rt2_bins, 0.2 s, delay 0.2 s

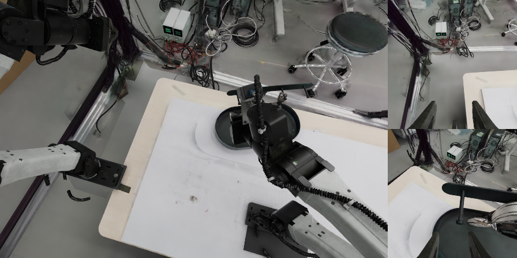R 245 -106 166, 69 40 -61, 52 -85 3, 37. L 301 262 315, 71 -2 -70, -6 -100 -3, 44. Camera -32 -50 704, 35 9 -93, 26 -96 0

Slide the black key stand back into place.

0 131 129 128 128 129 128 152 128 128 128 128 128 128 135
